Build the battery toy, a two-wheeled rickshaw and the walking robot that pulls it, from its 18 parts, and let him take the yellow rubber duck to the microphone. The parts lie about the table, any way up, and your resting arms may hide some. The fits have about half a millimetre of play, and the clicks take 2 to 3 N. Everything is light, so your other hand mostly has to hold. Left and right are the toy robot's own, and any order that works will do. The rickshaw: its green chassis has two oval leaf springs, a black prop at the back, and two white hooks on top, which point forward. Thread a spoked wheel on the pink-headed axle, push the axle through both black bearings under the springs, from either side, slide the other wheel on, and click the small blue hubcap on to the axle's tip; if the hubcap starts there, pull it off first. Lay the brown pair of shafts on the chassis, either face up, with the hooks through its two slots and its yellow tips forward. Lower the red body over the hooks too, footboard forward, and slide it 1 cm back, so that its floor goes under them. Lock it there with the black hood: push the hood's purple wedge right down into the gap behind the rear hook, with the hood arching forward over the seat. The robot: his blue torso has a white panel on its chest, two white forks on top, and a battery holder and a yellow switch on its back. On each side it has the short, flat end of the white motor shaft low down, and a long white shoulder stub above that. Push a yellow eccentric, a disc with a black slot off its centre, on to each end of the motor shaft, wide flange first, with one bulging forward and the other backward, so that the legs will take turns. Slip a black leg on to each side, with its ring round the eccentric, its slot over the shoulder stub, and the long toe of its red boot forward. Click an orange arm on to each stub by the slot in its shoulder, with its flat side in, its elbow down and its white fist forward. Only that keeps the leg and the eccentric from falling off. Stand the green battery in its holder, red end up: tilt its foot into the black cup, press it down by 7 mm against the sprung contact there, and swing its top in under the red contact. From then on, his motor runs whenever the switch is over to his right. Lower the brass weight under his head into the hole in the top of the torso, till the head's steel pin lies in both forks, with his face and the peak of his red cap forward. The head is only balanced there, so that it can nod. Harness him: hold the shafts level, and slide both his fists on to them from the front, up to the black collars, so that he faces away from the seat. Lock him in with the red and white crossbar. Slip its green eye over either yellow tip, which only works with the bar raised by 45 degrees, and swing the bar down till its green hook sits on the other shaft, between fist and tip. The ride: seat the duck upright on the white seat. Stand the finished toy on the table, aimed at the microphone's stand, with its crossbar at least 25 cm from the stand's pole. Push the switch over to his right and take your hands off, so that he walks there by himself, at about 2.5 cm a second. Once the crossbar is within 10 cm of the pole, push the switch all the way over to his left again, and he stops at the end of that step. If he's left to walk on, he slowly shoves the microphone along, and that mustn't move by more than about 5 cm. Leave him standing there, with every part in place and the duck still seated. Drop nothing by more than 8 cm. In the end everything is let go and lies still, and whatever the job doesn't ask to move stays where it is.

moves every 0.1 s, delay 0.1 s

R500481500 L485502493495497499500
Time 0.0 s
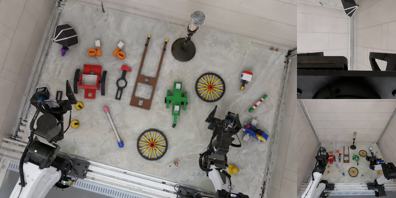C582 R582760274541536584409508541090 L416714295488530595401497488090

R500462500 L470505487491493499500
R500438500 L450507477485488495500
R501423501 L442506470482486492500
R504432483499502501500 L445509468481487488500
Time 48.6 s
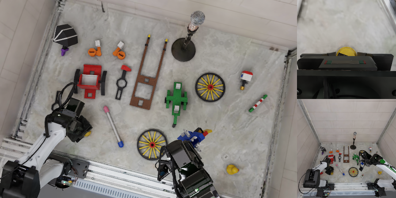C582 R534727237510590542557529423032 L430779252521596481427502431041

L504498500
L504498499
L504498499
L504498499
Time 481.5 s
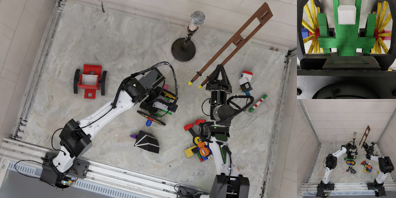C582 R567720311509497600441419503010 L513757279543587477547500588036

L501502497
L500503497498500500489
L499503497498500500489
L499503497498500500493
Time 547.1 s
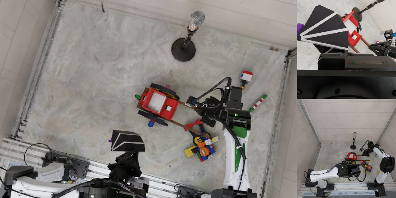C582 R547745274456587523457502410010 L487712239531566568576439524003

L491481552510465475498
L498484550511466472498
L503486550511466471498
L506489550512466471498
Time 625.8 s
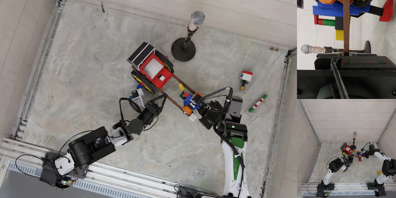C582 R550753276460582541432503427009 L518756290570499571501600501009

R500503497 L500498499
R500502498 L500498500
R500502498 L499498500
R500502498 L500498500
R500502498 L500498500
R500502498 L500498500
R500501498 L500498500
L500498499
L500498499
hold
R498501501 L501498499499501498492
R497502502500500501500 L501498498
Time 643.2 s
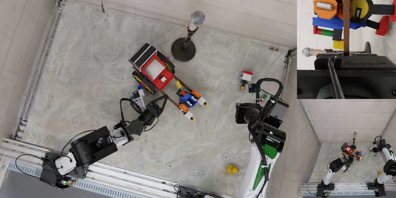C582 R591737279499588547400496506027 L519757289572498570499600504010

R569561504496550495500
R568559507500548494500
R567554508502547492500
R560545508503539492500
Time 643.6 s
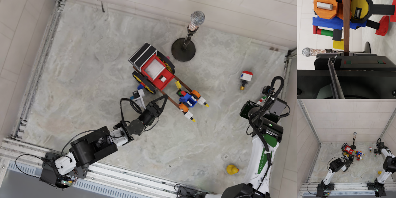C582 R607756280518591538412497548027 L519757289572498570499600504010

R552538509504532492500
R540531508503522493500
R531527507501514493500
R521519503499509494500
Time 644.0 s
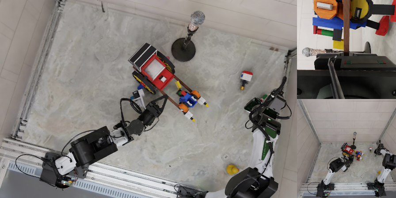C582 R618767283530589534428498569027 L519757289572498570499600504010

R516512500499507495500
R514507498498506495500
R513506497498505496500
R512507496497505496500
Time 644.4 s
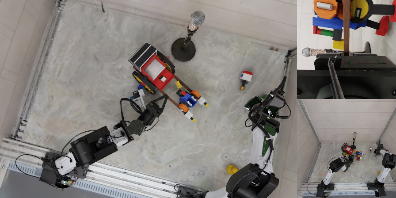C582 R620769285532588535430497571027 L519757289571498570499600504010

R511507496497504496500
R511507496497504496500
R511508496497504496500
R511508495497504496500
R511508495496504496500
R511508495496504496500
R510508495496504496500
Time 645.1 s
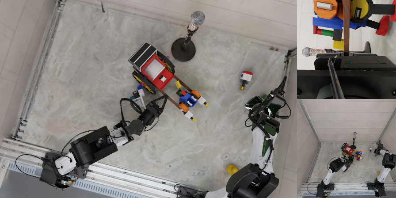C582 R620769285532588535430497571027 L519757289571498570499600504010

R511508495496504496500
R511508495496504496500
R511508495496504496500
R511508495496504496500
R510508495496504496500
R509507495497504497500
R508504497498503498500
R506501498499503498500
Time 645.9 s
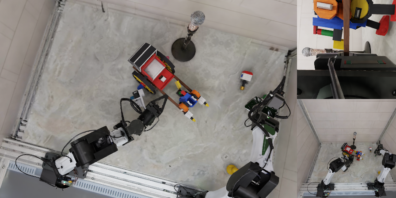C582 R622771284534588533431500572027 L519757289571498570499600504010

R506501499
R505501499
R504501500
R504501500
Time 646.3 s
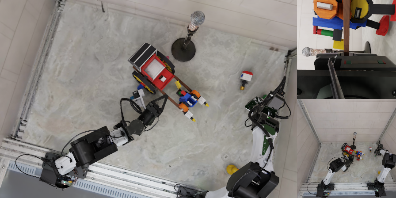C582 R622771284535588532431501573027 L519757289571498570499600504010

R504501500
R507507502
R509511504
R511514505
R510509505
R510504506
R510501507502501497500
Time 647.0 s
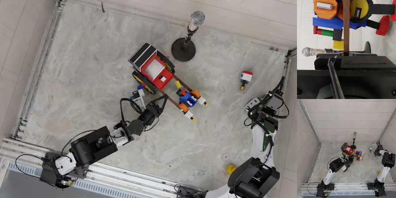C582 R623776284534589530432501573027 L519757289571498570499600504010

R510501508502501497500
R510504507
R510506506
R510505506
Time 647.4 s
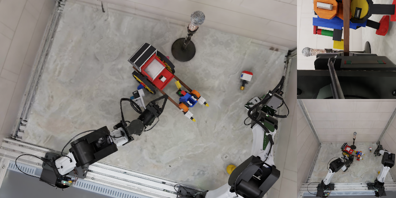C582 R624777285535589531432501573027 L519757289571498570499600504010

R509502505
R507499505
R506497504
R506497504
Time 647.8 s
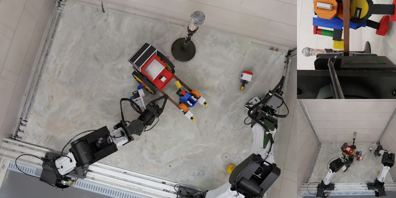C582 R625779285535589531432501574027 L519757289571498570499600504010

R506498504
R506498504
R506498503
R506498503
R505498503
R505499503
R505498503
R505498503
R505499503
R505498503
R505499503
R505499503
R505498503
R505498503
R505499503
R505498503
R505499503
R505499503
R505498503
R505499503
R505498503
R505498503
R505498503
R506498503
R505498503
R505499502
R504500501
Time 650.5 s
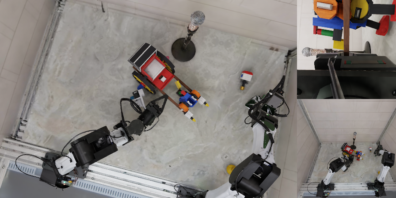C582 R625778286535588532432501574027 L519757289571498570499600504010

R504500501
R504500501
R504500500
R503500500
R503500500
R502500500
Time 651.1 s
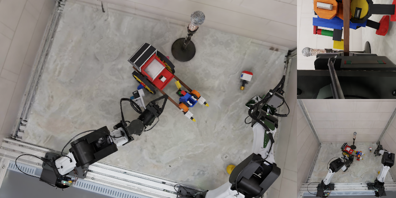C582 R626778286536588531433501574027 L519757289571498570499600504010

R502500500
hold
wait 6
R500499501500500500473
R500499501500500500473
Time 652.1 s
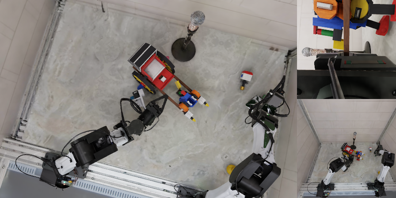C582 R626778286537588531433502574027 L519757289571498570499600504010

R500499500500500500490
R499500499500500500492
R499501499499500500492
R499501499500500500492
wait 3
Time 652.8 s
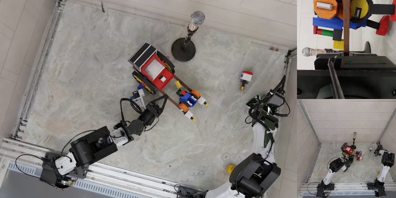C582 R627778287537587532433502574009 L519757289571498570499600504010

R498501499
R498501499
R498501499
R498501498
R498501499
R498501498
R498501498
R498501499
R498501498
R498501499
R498501499
R498501498
R498501498
R498501498
R498501499
R498501499
R498501498
R498501499
R498501499
R498501498
R498501498
R498501498
R499492499
R500483500
R493469498500499498492
R488454497501499495492
R465448488505496486492
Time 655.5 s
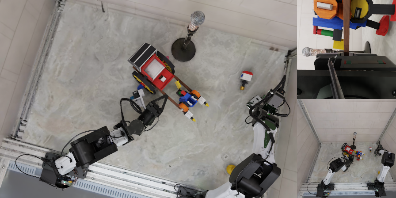C582 R626778286537588530433502574009 L519757289571498570499600504010

R443448480508494478492
R425455475512493474492
R428456482517494472492
R437454484524497473492
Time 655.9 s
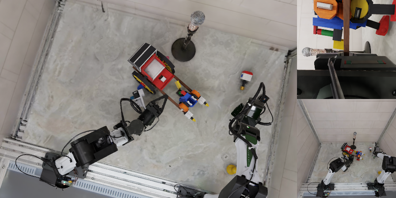C582 R605767276548580537427513567009 L519757289571498570499600504010

R441452484528500475492
R442451483532502479492
R441451483535503482492
R447454482534505487492
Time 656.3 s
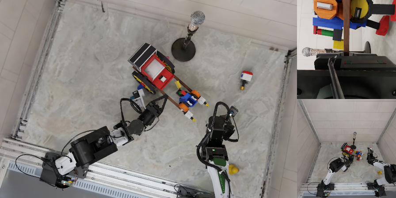C582 R580759268559558556424518562009 L519757289571498570499600504010

R453458481533506492492
R465463487529508496492
R471470492524508499492
R481477500517508500492
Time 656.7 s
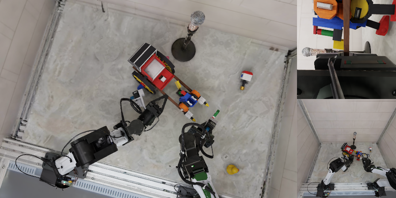C582 R561751264562535570423509563009 L519757289571498570499600504010

R487486505511507501492
R494489507508506501492
R497488505507504502492
R499489502506503502492
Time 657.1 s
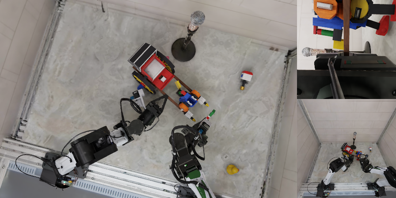C582 R557749265565529570426505567009 L519757289571498570499600504010

R499490501505502501492
R498490502505502501492
R498490502504502501492
R498491502504501501492
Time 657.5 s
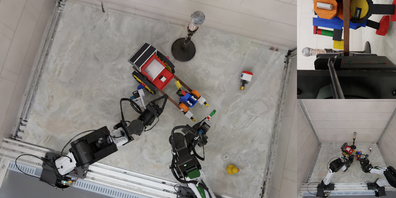C582 R557748264566528570426504568009 L519757289571498570499600504010

R497492502504501501492
R498492501503501501492
R498493501503501501492
R498493501503501501492
R498493501503501501492
R498493501503501501492
R498493501503501501492
R498493501503501501492
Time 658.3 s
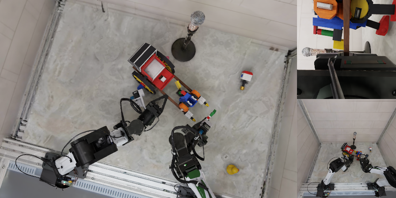C582 R557748265566527570427503568009 L519757289571498570499600504010

R498495501
R499497500
R500498500
hold
